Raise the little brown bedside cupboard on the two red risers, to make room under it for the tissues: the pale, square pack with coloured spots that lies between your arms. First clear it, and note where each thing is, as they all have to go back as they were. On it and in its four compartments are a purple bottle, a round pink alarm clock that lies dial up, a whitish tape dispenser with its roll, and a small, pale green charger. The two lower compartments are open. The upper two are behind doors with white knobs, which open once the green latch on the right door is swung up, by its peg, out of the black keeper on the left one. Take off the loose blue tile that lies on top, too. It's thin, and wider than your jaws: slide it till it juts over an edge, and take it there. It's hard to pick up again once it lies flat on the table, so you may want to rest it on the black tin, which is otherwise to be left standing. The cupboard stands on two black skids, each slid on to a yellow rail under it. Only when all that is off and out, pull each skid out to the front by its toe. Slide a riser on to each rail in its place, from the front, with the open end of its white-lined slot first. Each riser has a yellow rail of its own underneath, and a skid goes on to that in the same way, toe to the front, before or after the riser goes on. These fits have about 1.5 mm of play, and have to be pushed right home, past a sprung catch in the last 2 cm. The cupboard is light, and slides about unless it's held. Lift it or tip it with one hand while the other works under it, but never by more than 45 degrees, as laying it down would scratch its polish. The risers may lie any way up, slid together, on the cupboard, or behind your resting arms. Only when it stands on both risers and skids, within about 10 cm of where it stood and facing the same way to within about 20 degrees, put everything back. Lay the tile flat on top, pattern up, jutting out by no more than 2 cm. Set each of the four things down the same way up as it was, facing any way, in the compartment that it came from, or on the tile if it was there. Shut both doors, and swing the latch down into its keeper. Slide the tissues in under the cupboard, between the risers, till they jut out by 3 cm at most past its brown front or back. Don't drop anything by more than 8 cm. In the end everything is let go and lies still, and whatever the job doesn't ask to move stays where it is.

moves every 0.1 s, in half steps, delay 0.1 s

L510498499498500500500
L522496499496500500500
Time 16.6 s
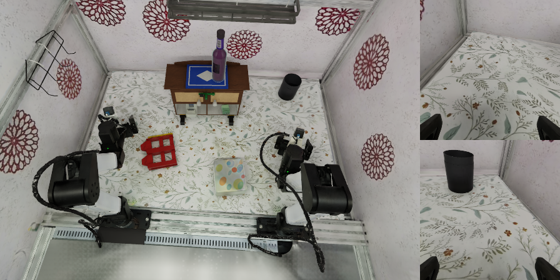C564 R596715363542526587591488460094 L408713383484537592598494519093

L558470502496506500500
L585440508502512500500
L605406519508516499500
L612394525512516499500
L614398525510516499500
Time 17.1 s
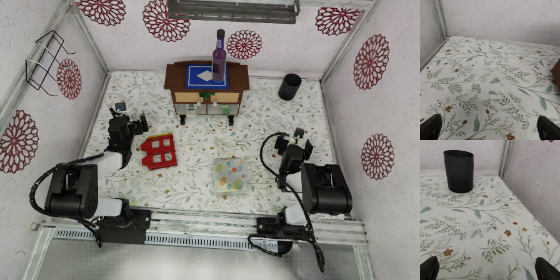C564 R596715363542526587591488460094 L424704384494536593600494508093

L616404520508516499500
L613404519506516500491
L615400518508516499491
L618396520510518499494
L622400522510520499500
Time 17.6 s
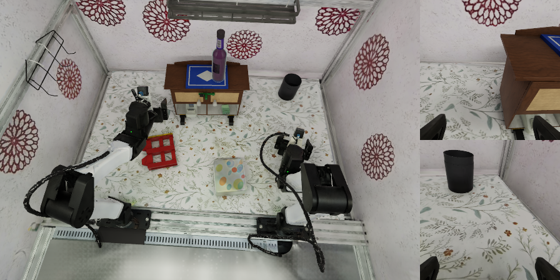C564 R596715363542526587591488460094 L451684389511528595599494491085

L628412526510526501500
L634420527512530501500
L642428533516540501500
L649432538520546503500
L653438542522552503500
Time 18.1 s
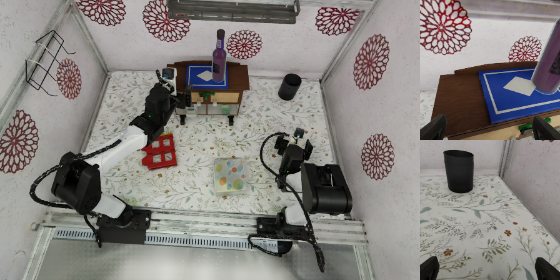C564 R596715363542526587591488460094 L478667395530519594596494471084

L657436542526556500500
L629440536524546498500
L600446528522534497500
L559458512516522497500
L534466502512514497500
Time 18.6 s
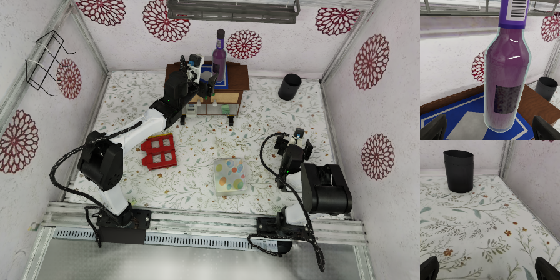C564 R596715363542526587591488460094 L502661404552512585585498448084

L520474497510508499500
L516474499508506499500
L514474499508506497500
L514476499508506497500
L512484499506504498500
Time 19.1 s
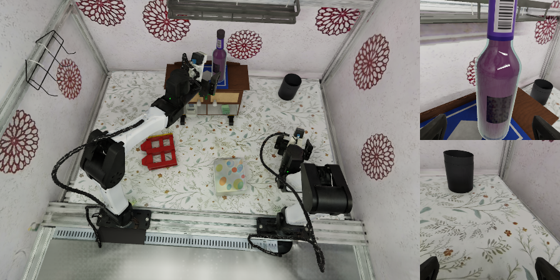C564 R596715363542526587591488460094 L504659405555509583584499445084

L510492499
L506498500
hold
hold
hold
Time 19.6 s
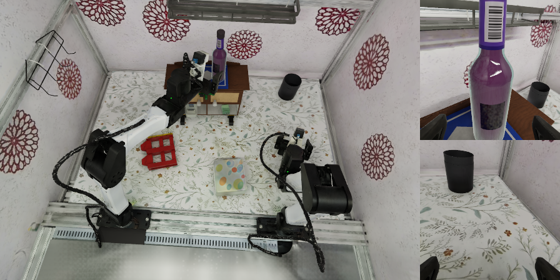C564 R596715363542526587591488460094 L505657404556507582583499444084

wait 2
L507498512500502500500
L518494523
L529496540
L535504550
L531516544494502504500
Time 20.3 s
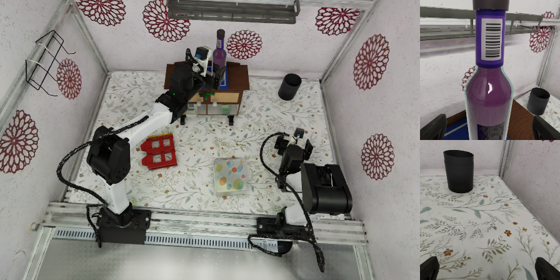C564 R596715363542526587591488460094 L508655408557504582582499443084

L524524536492502507500
L511524519492500507500
L503518508494500504500
L498516502494500504500
L498512502494500504500
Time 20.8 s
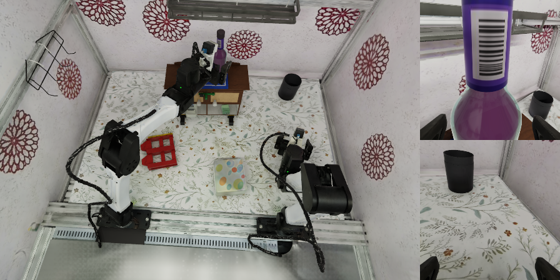C564 R596715363542526587591488460094 L513655414558505582582500442084

L498512500494500504460
L498512502496500504460
L498512500496500502474
L498512500496500502487
L498510500496500502487
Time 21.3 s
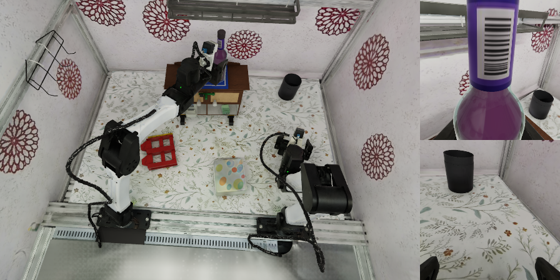C564 R596715363542526587591488460094 L513655414557506582582500442053

L500512500496500502487
L500508498494500504490
L500506498492500505490
L498486498492500505490
L496464498494500504490
L498448498498500500490
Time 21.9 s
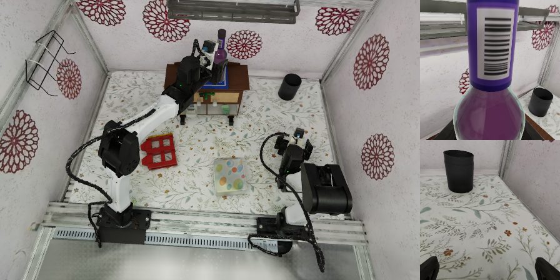C564 R596715363542526587591488460094 L513655414557510581582500442053

L498430498506500496490
L500432500511500491490
L498432500515500489490
L498436498517498489490
L498434500517498487490
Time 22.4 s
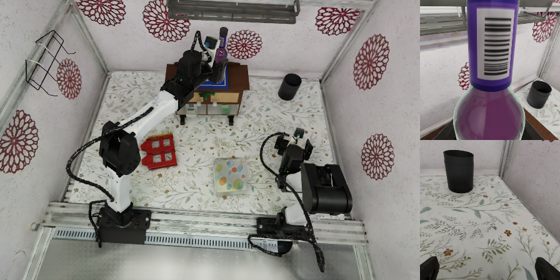C564 R596715363542526587591488460094 L513655414557517580581500442053

L498432500519498487490
L496432502519498487490
L498436500519498487490
L498442500517498489490
L496450500515498489490
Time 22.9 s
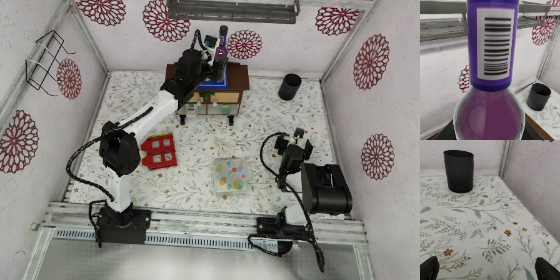C564 R596715363542526587591488460094 L513652414558515580581500442053

L496460500512498493490
L496472498508500495490
L498482496
L496492496
L498496496
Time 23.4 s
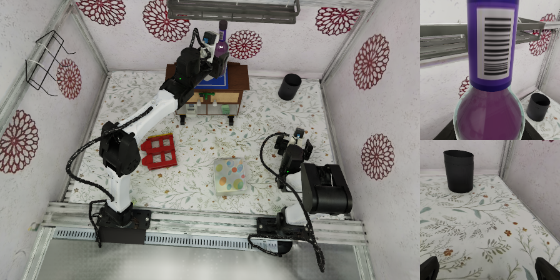C564 R596715363542526587591488460094 L514648415558508581581500442053

L498498496
L498498496
L498498496
L498498496
L498498496
L498498496
L498498496
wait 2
L500506500
L500510502
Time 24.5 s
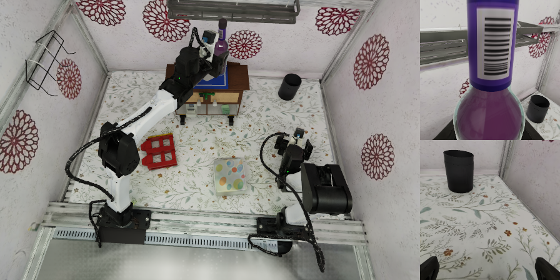C564 R596715363542526587591488460094 L513646414558507581581500442053

L500512502
L500512502
R490500499491496489500 L488508503
R478502499482492477500 L474506506
R444486506475480458500 L433494510496496502490
R415468514470468442500 L393480519496494502490
R393450521471460432500 L357466525498492500490
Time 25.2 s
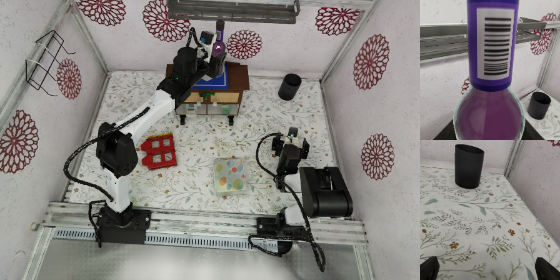C564 R592716363540528587591479465094 L511647414558509581581500442053

R387444523469458428500 L346458528500490500490
R387452521467458424500 L349462524500492500490
R389456519465458424500 L361472523498494500490
R389458517467458422500 L367484525496496502490
R387456517467456422500 L368488529498494502490
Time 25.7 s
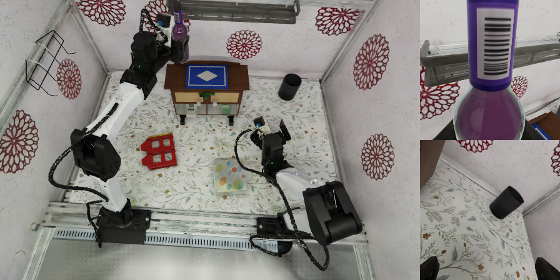C564 R564700370519526595578438502094 L475636421547507588588500453053

R385454518469454422500 L374500534502490500490
R387452519471454422500 L380502538510486499490
R386468532471454422500 L397532543512480499490
R385488544471452420500 L405566548512476499490
R384508564471452422500 L411602556508474497490
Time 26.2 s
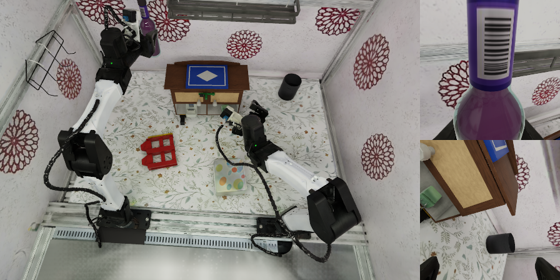C564 R540686377503531595546415526094 L450637428536506593593500464053

R383516578471452426500 L408616562508470497490
R401512575478462443500 L402628571508468497490
R420504563485472459500 L401640573506466498490
R456506529490482475500 L398644571504466498490
R476508508493490484500 L398640567504466498490
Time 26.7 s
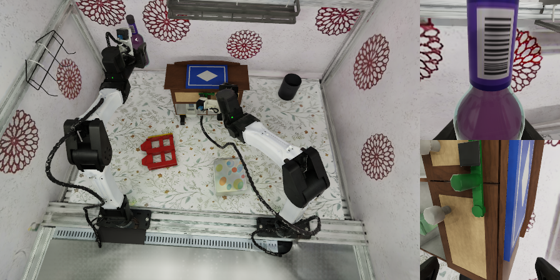C564 R518684394494543590503410543094 L433659437520505598598501480053

R489512493493494490500 L398636563506466498490
R491510493496496494500 L398636561506466498490
R492506495496496496500 L407634554504470498490
R492506495 L415626550504474498490
R492504497 L438594540506482498490
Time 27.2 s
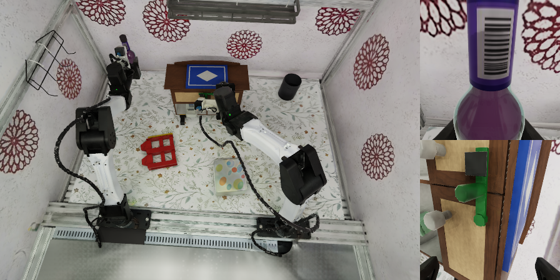C564 R517684395493545589497411544094 L415688447500509600600501500053

R494502498 L460566531510488499490
L479540519510494499490
L489530515510496497490
L491520513508498497490
L491516511506498498490
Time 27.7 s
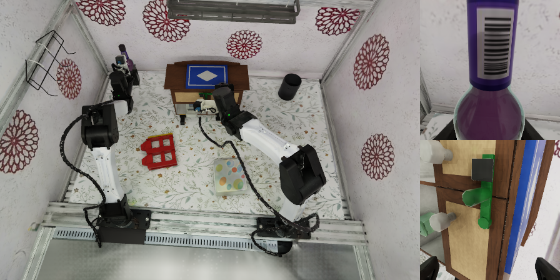C564 R516685395492546588495411546094 L408704451492510599600501508053

L493516511
L491518511
L493518511
L493518511
L493518509
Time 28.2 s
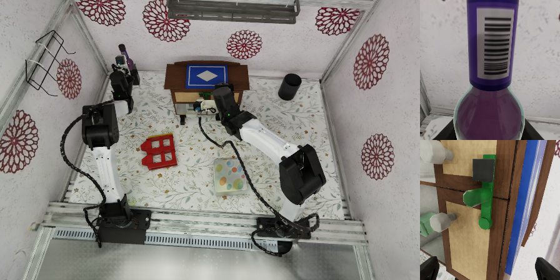C564 R515685395492546588495411546094 L408704452492509599600501508053

L492514503
L494504500
L494496500
L498494500
hold
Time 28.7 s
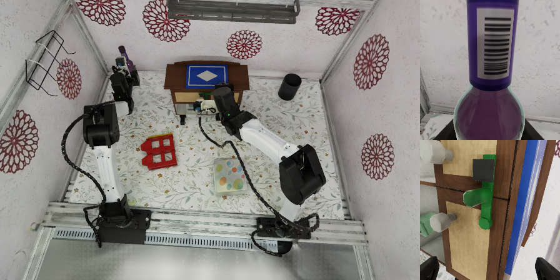C564 R515685395492546588495411546094 L407706452491508599600500509053

hold
L500504500
L502508500
L502516500
L502526500
L502534500
L502538500
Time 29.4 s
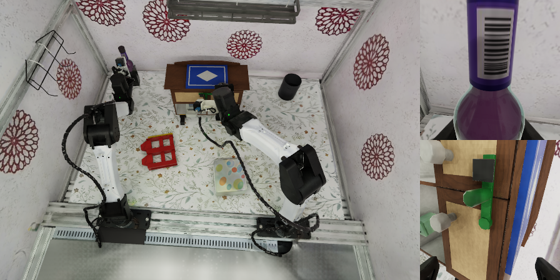C564 R515685395492546588495411546094 L407706452491507599600500509053

L502530500
L500522500
L502512500
L500508498
L500506498500500500532
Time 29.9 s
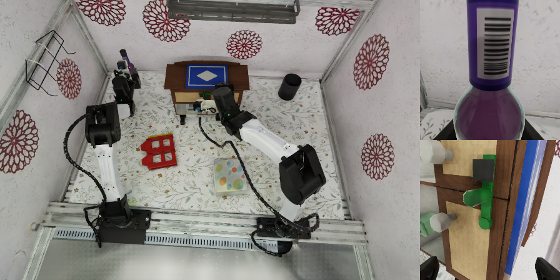C564 R515685395492546588495411546094 L407711453491508599600500509053

L502508498500500500532
L502514498498500500522
L502534496490500501500
L502542496486500499500
L502544496486500499500
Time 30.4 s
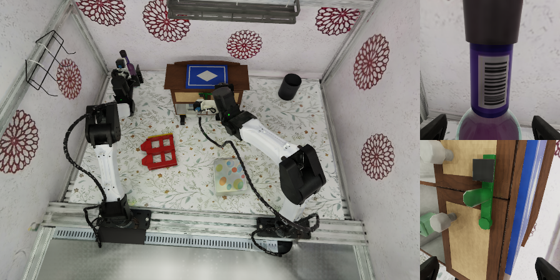C564 R515685395492546588495411546094 L407706453491501600600500509083

L502542496486500499500
L502538496488500499500
L502532496490500501500
L502526496492500501500
L502518498
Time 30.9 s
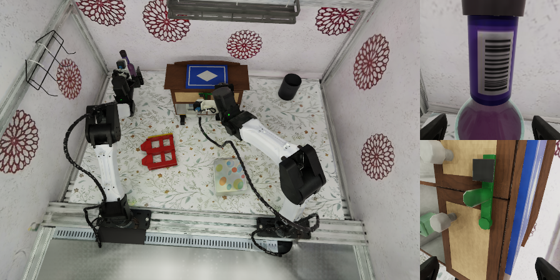C564 R515685395492546588495411546094 L407710453491506599600500509083

L502508500
hold
L502496500
L502494500
L502494500
L502494500
L500496500
L500496500
L500496500
L502494500
L500494500
L500494500
L500494500
L500494500
L500494500
L500494500
L500494500
L500496500
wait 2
